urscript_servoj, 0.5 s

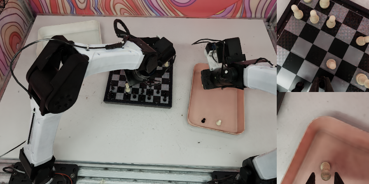R joints 15 87 46 -17 1 0, 346 -219 55, 51 12 -85, 23 -97 0, 25. L joints -47 121 89 -47 -28 -68, 359 40 47, 45 21 -87, 42 -91 0, 7. Camera -126 1 708, 53 4 -85, 5 -100 -1
servoj([0.2537, 1.5242, 0.7993, -0.2964, 0.0153, 0.0033]) # right
rq_move(184) # right
servoj([-0.8221, 2.1067, 1.5583, -0.8259, -0.4964, -1.1897]) # left
rq_move(236) # left

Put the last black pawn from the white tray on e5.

servoj([0.2478, 1.5902, 0.8060, -0.2721, 0.0096, -0.0003]) # right
rq_move(183) # right
servoj([-0.8230, 2.1043, 1.5512, -0.8155, -0.4952, -1.1893]) # left
rq_move(255) # left
